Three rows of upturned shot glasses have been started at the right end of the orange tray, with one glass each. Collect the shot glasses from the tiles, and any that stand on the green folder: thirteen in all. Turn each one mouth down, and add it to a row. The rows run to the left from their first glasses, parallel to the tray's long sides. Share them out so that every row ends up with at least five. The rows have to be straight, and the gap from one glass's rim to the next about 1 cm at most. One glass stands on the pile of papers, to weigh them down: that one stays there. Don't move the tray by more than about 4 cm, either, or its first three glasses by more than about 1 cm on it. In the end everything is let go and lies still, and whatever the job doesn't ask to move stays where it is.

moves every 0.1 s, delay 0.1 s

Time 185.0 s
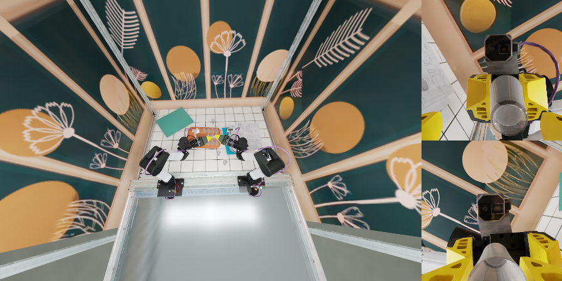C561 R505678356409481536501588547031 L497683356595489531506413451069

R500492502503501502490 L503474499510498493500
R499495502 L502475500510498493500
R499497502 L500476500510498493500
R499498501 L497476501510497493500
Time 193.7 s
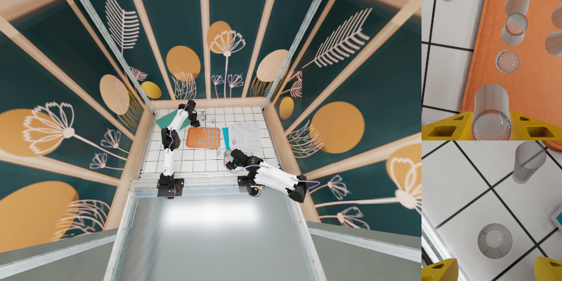C561 R526715321452581535558499582052 L471709405536592513517507402025

R499498501 L500501496
hold
hold
hold
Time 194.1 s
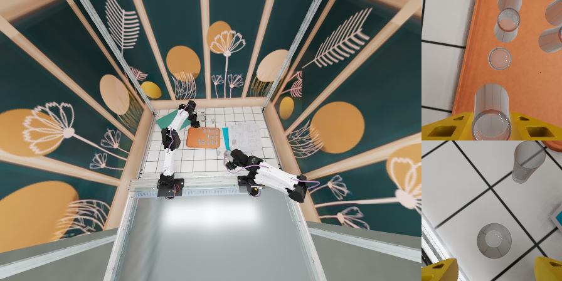C561 R526715321452581535558499581052 L471710404536593511517505402025

L500499502
L500499502
L500499502
L500499502
hold
L500499502
L500499502
L500498501
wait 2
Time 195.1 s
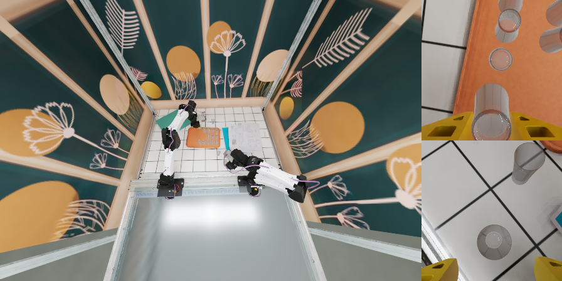C561 R526715321452580535558499581052 L471710404536593511517505402025

hold
R497511502497500497494 L501512501498500500490
R495520504495500494494 L503522502496500501490
R494523504494500493500 L503527503495500501490
R495524504494500493500 L503528502496500501490
R495519503496500496500 L503522501
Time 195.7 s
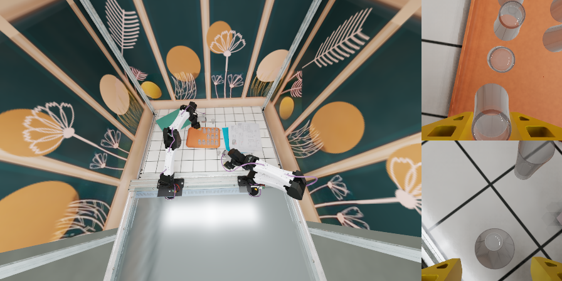C561 R525720322457585531558499582047 L471716404534594507517501401025

R495515503497500497500 L503516501
R496513502497500498500 L504516502500500499490
R498509501497500498500 L504510503
R499509501498500498500 L505508505
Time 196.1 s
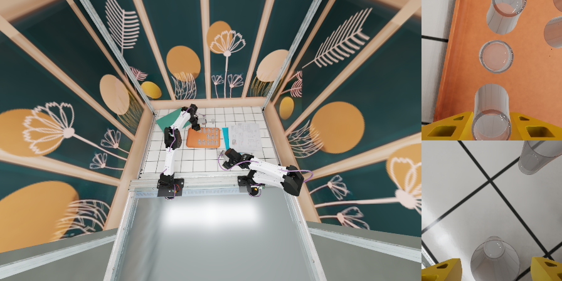C561 R523724323461587529558499582047 L471721403533594504517498401025

R499509500497500498500 L504512504501500499490
R499511500497501497500 L504515503500500500490
R499511500496500497500 L504517502
R499510500497500497500 L504518502498501500490
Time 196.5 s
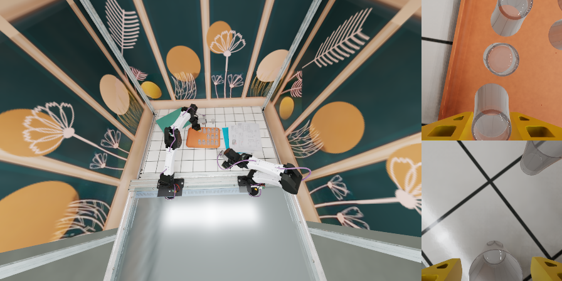C561 R523726324462588528558499582047 L471721404534594505517499401025

R500507500497500498500 L504514502
R500504500 L503510502
R501502499 L503503503
R501502499 L504499504
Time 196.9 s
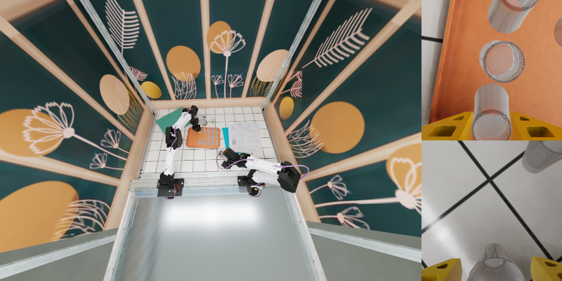C561 R522728324464589527558499582047 L471726404533595502517496402025

R501502499 L504499504
R501502499 L504499504503500499490
R501501498 L504499503
L503499502
hold
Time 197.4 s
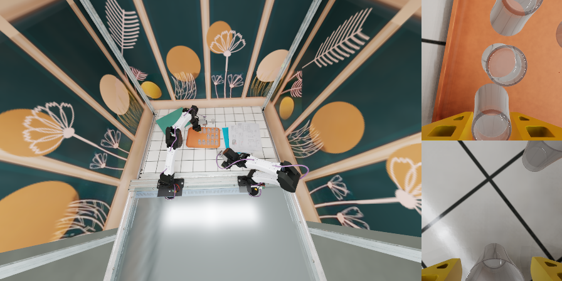C561 R522728324464590526558500581047 L472726404533594503516497401025

hold
L499499499
L499498499
R501500500500500499472 L499498499500500500540
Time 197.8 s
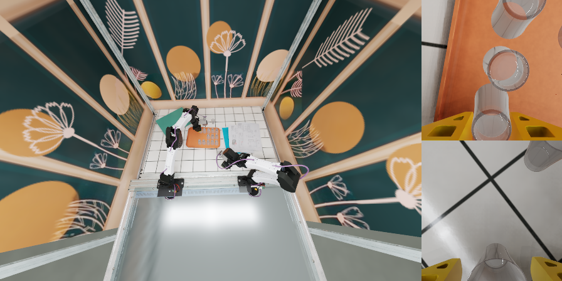C561 R522728324464590525558500581047 L472726405533594503516498401025

R501500500500501499472 L499499499500500500540
R501500500500500499485 L499498499500500500533
R501500500500500499488 L500495501501500499507
R501500500500500499488 L500494502
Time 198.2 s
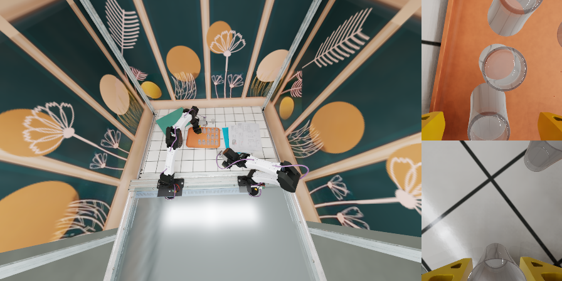C561 R522728324464590525558500581031 L472728404533594502516497401067

R501500500500500499488 L500494502
L500494501
L500494501
R501486500503500504490 L500480501503500499500
R501471500507500508490 L500466501505500498500
R499462501505502515490 L500456500502496491500
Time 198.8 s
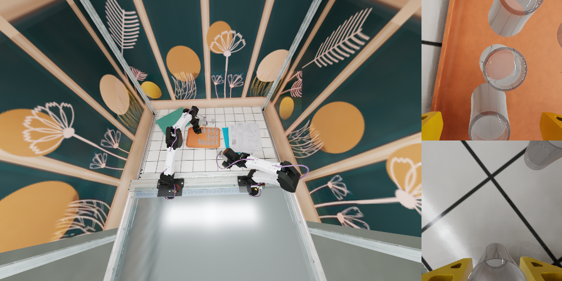C561 R523727324463590525558500581031 L472727404533594503516498401069

R497459503502503519490 L500450498499493484500
R496465505497503521490 L503452490493491479500
R494468503494502522490 L501458485489490476500
R491467502494501524490 L503463479487490475500
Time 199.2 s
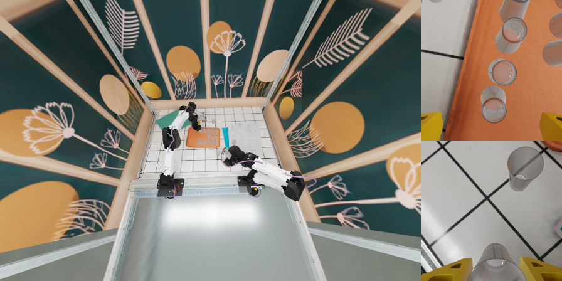C561 R524717326451582531562508578031 L473713405544589509521499402069

R488463503495499526490 L507467473486490474500
R486462505495499527490 L511468472487491473500
R485461508496499528490 L513466476489490471500
R483460510497498529490 L513466479491490471500
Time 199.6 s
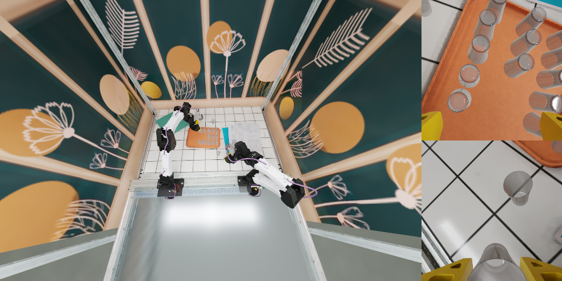C561 R524710329438573528563526573031 L473705396561579503529481406069

R481456513499499530490 L512466481492490470500
R480454516500499531490 L512466481492490470500
R480454518500499531490 L513466482492490470500
R480455520500500531490 L514467481493490470500
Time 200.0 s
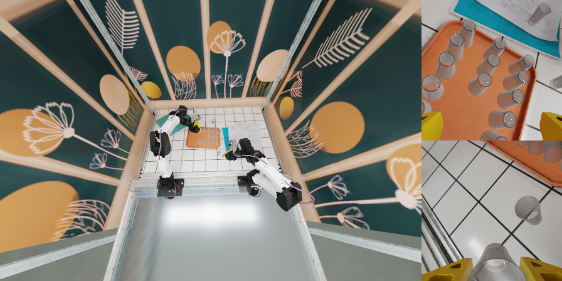C561 R522702332424559526559545567031 L475698387578563504533465413069

R481456521500500531490 L514466481493490470500
R482458521501500530490 L514466481494491471500
R484462520500500530490 L514464483495491471500
R484466519500500529490 L515465482495492471500
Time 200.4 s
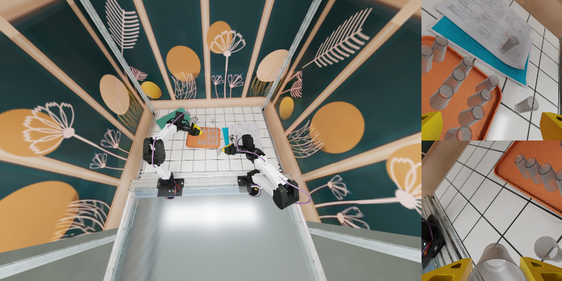C561 R518693339413540528549562562031 L478692378589543510534449421069

R485466519500500529490 L514465481495492471500
R485465520501501529490 L516464480496493471500
R485463520501501529490 L516461480497492471500
R485462519502502529490 L516459479498492471500
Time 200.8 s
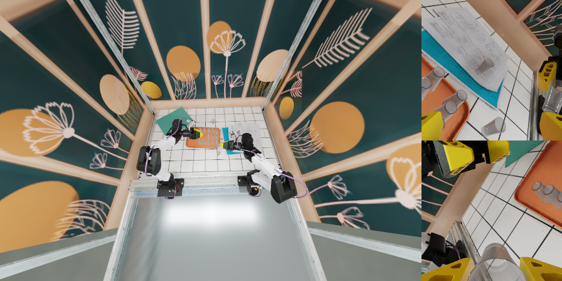C561 R514689347407522530535576554031 L480689369596523519529433432069

R485460517503502529490 L514458479499490471500
R483460514504502529490 L513458480499488471500
R482460512504503529490 L511459481499486470500
R483463508505505528490 L511461487499486472500
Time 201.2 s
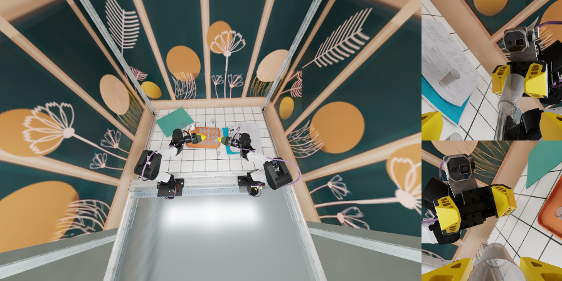C561 R509684354405503532519586547031 L486684359597503523517422440069

R485465504505506526490 L510464492499486474500
R493468500507505521490 L511470501501489480500
R501472497507504515490 L511479506501493486500
R506476496507504511490 L509490510500495492500
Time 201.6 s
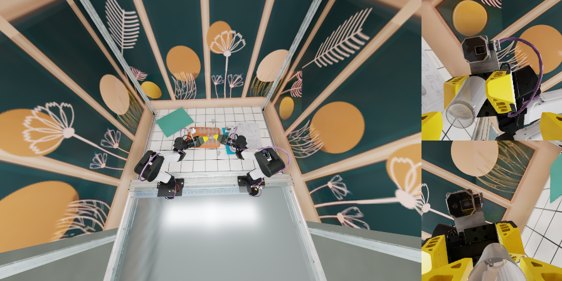C561 R503681357407488535505589545031 L492677353594485530505418443069

R505482495507503508490 L510496511500497495500
R504486494506502506490 L511494511501498496500
R503489494505501505490 L512493510502498496500
R503491494504501504490 L510493509502498496500
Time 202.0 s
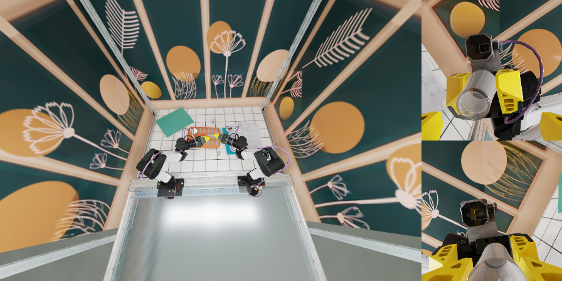C561 R504677358409482537502588547031 L494678353594484530503417445069

R502492495504501503490 L509495509502498497500
R501494496503500502490 L510495509502498497500
R501494498503500501490 L510495509502498497500
R501496499 L508496509502498497500
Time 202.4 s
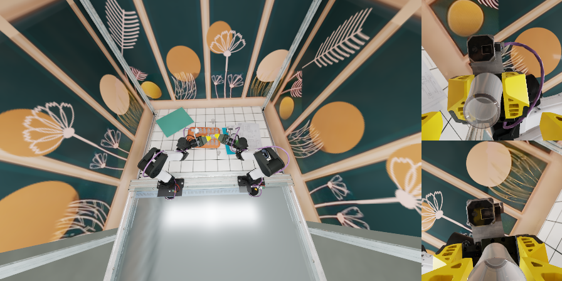C561 R504676357409479537500587549031 L497678353594484528502417445069

R500498499 L505496510502497497500
L503496510502497497500
L503494509503497497500
L503494509503497497500
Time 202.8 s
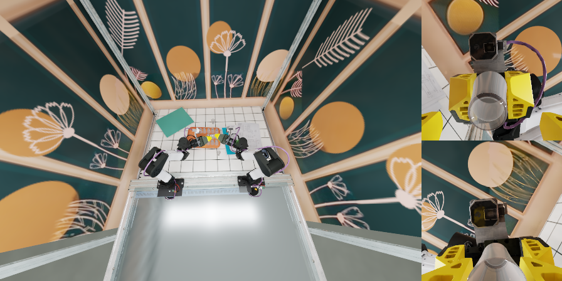C561 R504676356410478537499587549031 L498678353595484528502416445069

L503494509503497497500
L502495507502497497500
L501496504502498498500
L500497501
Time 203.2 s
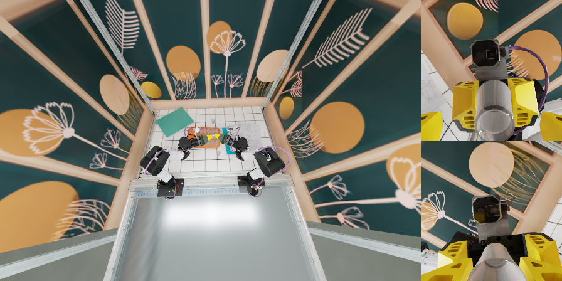C561 R504675356410478537499587550031 L498677355594482530502417444069

L500498501
hold
hold
hold
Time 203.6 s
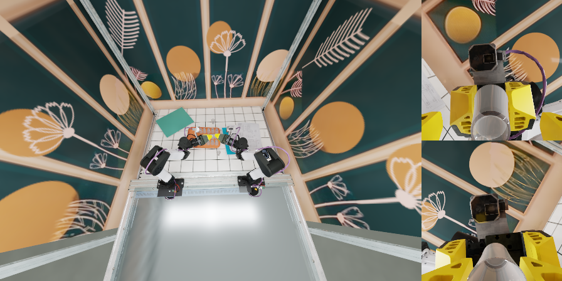C561 R504675356410478536499586550031 L498676356593480530501418443069

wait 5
L500501500499500500460
L500501500499500500460
L500501500499500500460
L500501500499500500480
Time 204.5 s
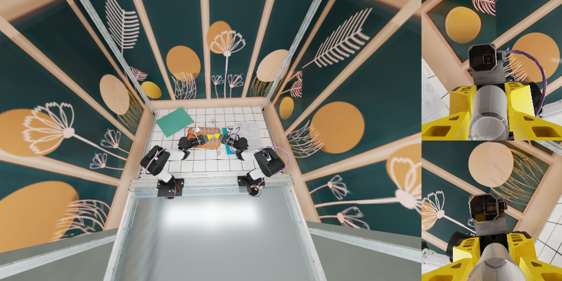C561 R504675356410478537499587550031 L498676356593481530501418443028

L500501499500500500486
L500501499500500500486
L500501499500500500486
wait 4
R500501500500500500522
R500501500500500500522
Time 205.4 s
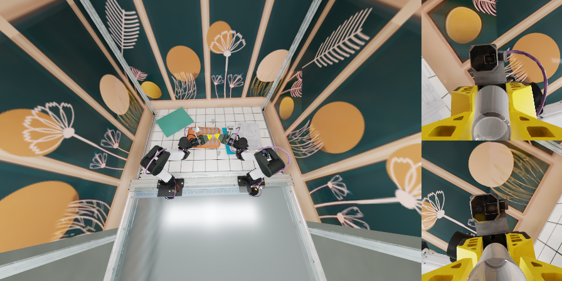C561 R504675356410478537499587550034 L498676356593481530501418443025

R500501500500500500516
hold
L498500501
hold
R505502500501499496500 L493501502502501505490
R510503500502499491500 L487502503505503510490
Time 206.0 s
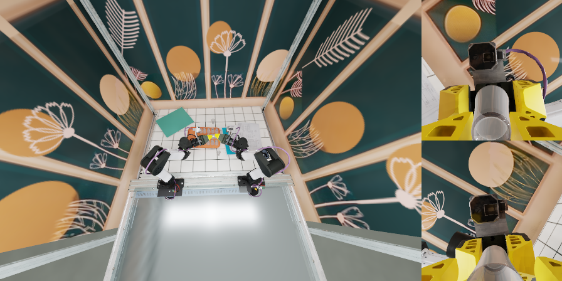C561 R504675356409478537500586550052 L499677355593481530501418443025

R515506497503499485500 L482506506508506517490
R519508495505499481500 L478505506511509521490
R516514492505498478500 L481506507512511524490
R513522492504497476500 L484511507511513526490
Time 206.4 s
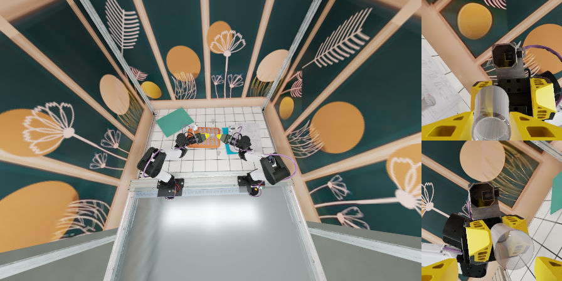C561 R509675355408487536510583554052 L493678360595491529512423438025

R510527491503496474500 L488516506510514527490
R509527491503497474500 L488519505509515527490
R508527489503497475500 L488521504508515527490
R508528488503497475500 L487524504507514527490
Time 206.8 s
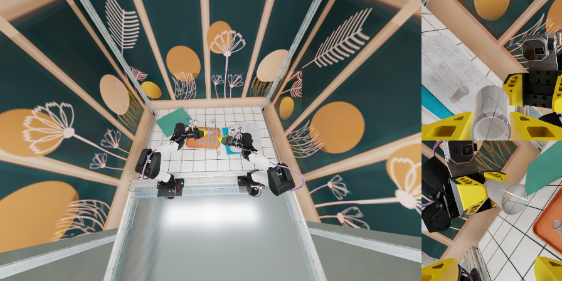C561 R511681352406507535528576559052 L489679367597511523524436427025

R508528489503497475500 L487530504505514527490
R508526489504498475500 L486535503503513527490
R508524490505499475500 L486534502503513526490
R506524489506499475500 L485531503504512526490
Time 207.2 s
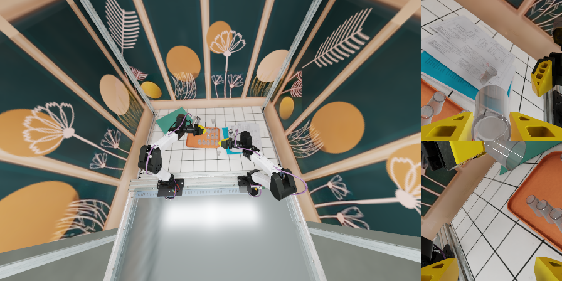C561 R513689349410528532542565563052 L487683374593533516531453418025

R506523490506499475500 L486529504505511526490
R507523492507500475500 L486528504505511526490
R507521494507500475500 L486527503505511526490
R507520494508500476500 L487527503505511526490
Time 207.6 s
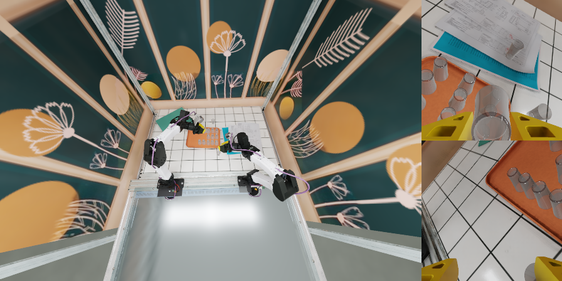C561 R513697345417547531554551567052 L485690380584553513533470411025

R507518496508501476500 L487526502505510526490
R507519497508501476500 L489526501504510526490
R506518500508502476500 L491527500504511526490
R506518502507502476500 L491526499504511525490
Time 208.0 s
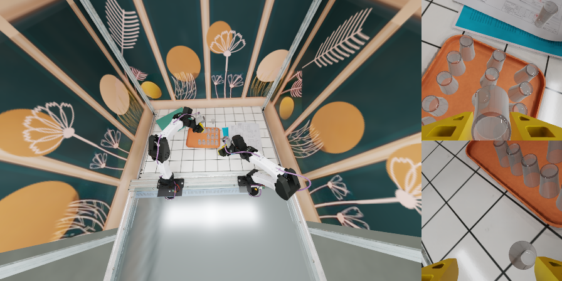C561 R513704341429562533561533572052 L483697386569571515533488406025

R506514505505503482500 L491520495501508519490
R507512506505503484500 L491518493500507517490
R506509507505503486500 L493515493500506516490
R503508505504502486500 L495514494500507515490
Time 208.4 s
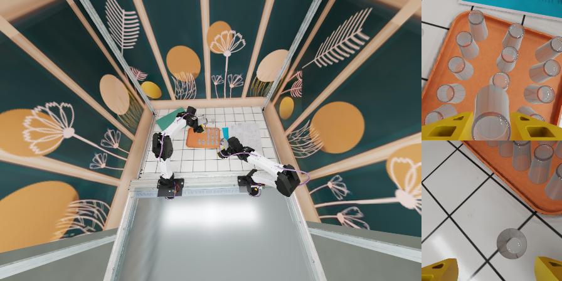C561 R513710340440572536565518574052 L481703389555582517528501404025

R502507506504502488500 L496514492499506513490
R503505506504502489500 L495513491498506511490
R503505507503502490500 L494512490498505511490
R502504507503502490500 L495511490498505510490
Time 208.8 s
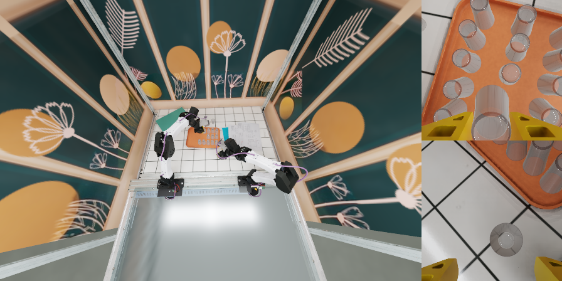C561 R513713340448577537566508574052 L481707390546587519523509403025

R501503507503501491500 L497512490498505510490
R501501505503501493500 L497509489497504507490
R502499505502502495500 L497507489496503505490
R502497505501502497500 L497505489495503503490
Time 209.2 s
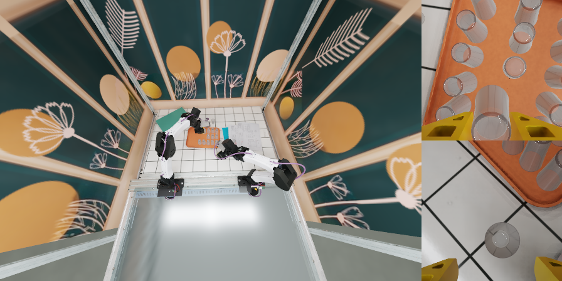C561 R513715341454580539566502575052 L481709390540589521520514403025

R502497504501502498500 L498504489494502503490
R501497504 L498504488494502502490
R501497504 L499504488494502502490
R501497503 L499503489494502501490
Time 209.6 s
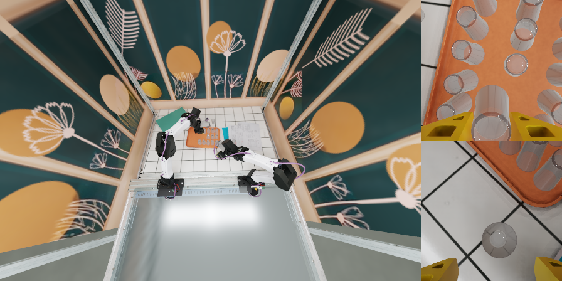C561 R513715341455580540567501574052 L480709390539590521520514403025

R501499502 L499502490495502501490
L500501493497502500490
L501499495
L502499497
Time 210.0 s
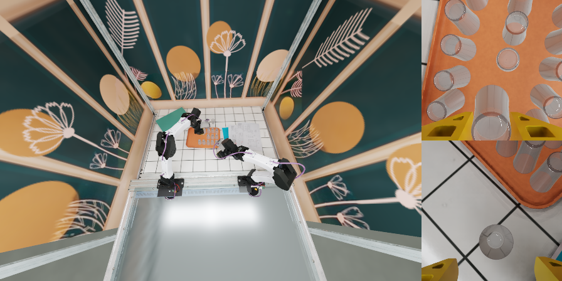C561 R514715342456580541567500574052 L480710388537591518518511402025

L502498498
L502498499
L502498500
L502498500
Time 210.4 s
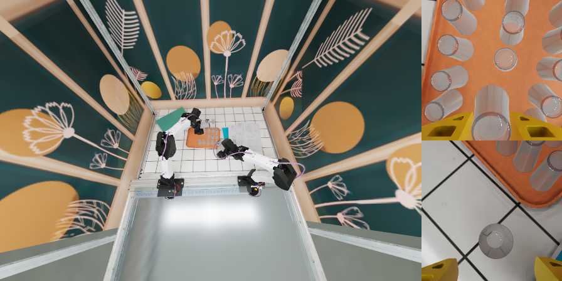C561 R514715342456580541567500574052 L480710388538591517518511402025

hold
hold
hold
R497511503497500497494 L502511501497500502490
R495519505494500494494 L504522502494500503490
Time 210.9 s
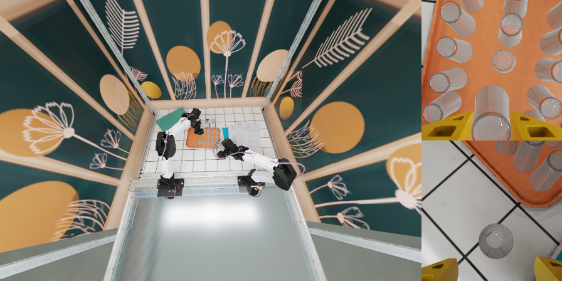C561 R514715342456580540567500574051 L480710387538591516517510402025

R494522506494500494500 L504527502493500504490
R494518506495500495500 L502530500493500504490
R494513505496500497500 L500525499494500503490
R493510506497500498500 L500519500496499502490
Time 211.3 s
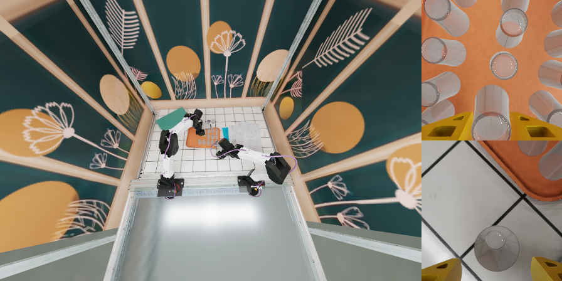C561 R512722343463587534567500574047 L482717388536593511516505401025

R495509505 L500516501496499502490
R496505503499500500500 L500512501497499502490
R496504504499500500500 L500512502497499501490
R495504505 L500512500497500502490
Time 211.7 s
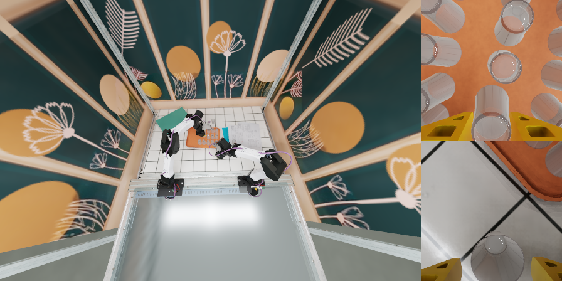C561 R512726343466589531567500574047 L482721389535593509516503401025

R495505505499500500500 L500513500497500502490
R495506504499500500500 L500514500497499502490
R494505505499500500500 L499514499497499502490
R495502504 L499511499497499502490
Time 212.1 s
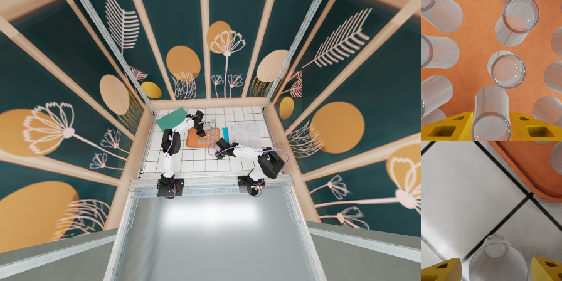C561 R511728344468590529567500574047 L482723389534594507516502401025

R496500504 L499509500
R497499503 L499507500
R497499503 L498506499
R497499503 L498506498
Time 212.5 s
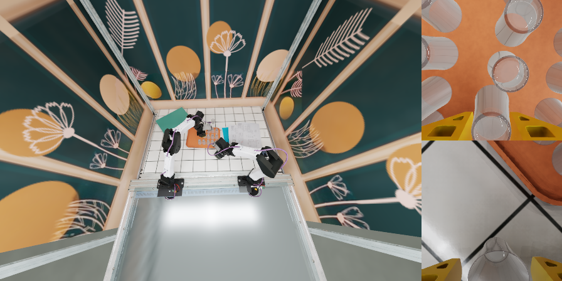C561 R511728344469591529567500574047 L482724389534594506516501401025

R497499502 L498506498
R497499502 L498506498
R497499502 L498504499
R497499502 L499502499
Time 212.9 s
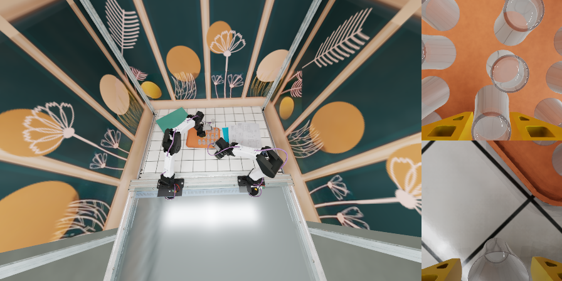C561 R511728344469591529567500574047 L482725389534594505516500401025

R498499502
hold
hold
hold
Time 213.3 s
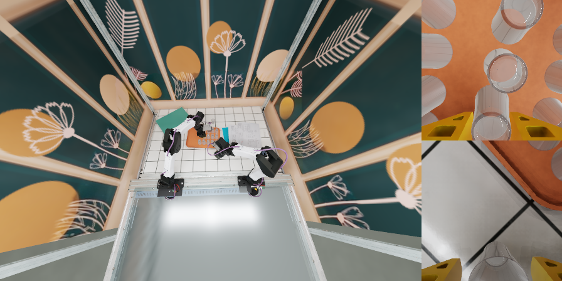C561 R510728345468590530567500574047 L482726388533594505516499401025

hold
hold
R500500500500500500472 L499500501501500500520
R500500500500500500472 L499500501501500500520
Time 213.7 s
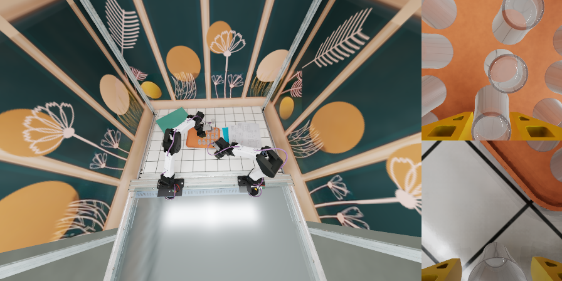C561 R510728345468590530567500574040 L482726388533594505516499401027

R500500499500500500485 L499500501501500500516
R500500499500500500488
R500500500500500500488
R500500499500500500488
R500486500503500504490 L499486501504500499500
R500472500507500508490 L499472500506500497500
R500465500506501514490 L499463499503497490500
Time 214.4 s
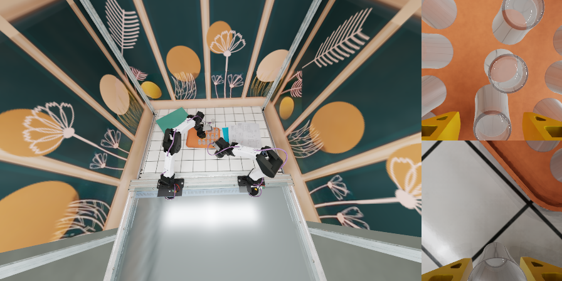C561 R510727345467590530567500574032 L482725388533594505516499401044

R500463499503502519490 L499455499500494484500
R502473497497502521490 L501452496497492477500
R502481493494501522490 L500454494494490474500
R500482491493500523490 L501456490492490473500
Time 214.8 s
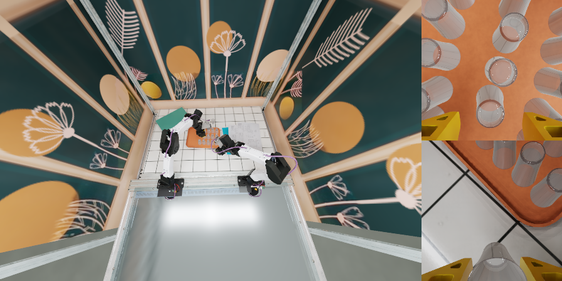C561 R510716348453581536569508572032 L482718388543590506521496402044

R497478491493500525490 L505455490492490471500
R495474493494500526490 L509454489493490470500
R495474494494500526490 L509452489494490469500
R495474493494499526490 L509452489495490469500
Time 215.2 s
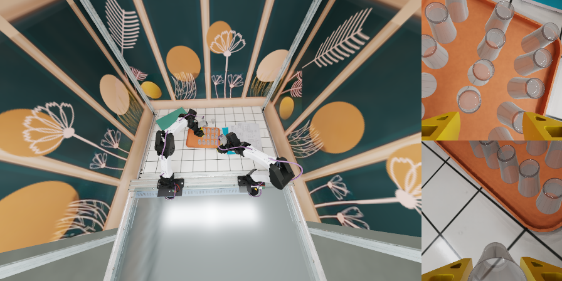C561 R511709349438571534568527569032 L481711384560580502531480407044

R495473493494499526490 L508451489496490468500
R494472494495499527490 L508451488496490468500
R494471495495499527490 L508451488496491468500
R495471495496499527490 L508451488497491468500
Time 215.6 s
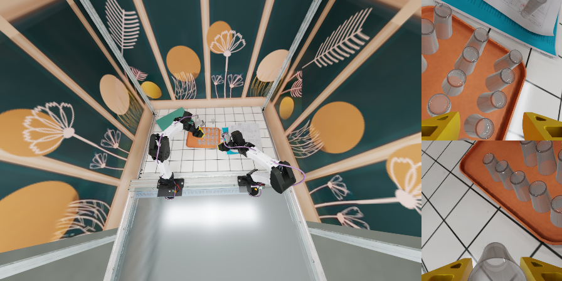C561 R511702350424557533562545565032 L482704378576565504536463414044

R495470496496499527490 L507451488498491468500
R495468497496499528490 L506451487498491469500
R495467498496498528490 L506449487499492469500
R496466498497498528490 L506449487500492469500
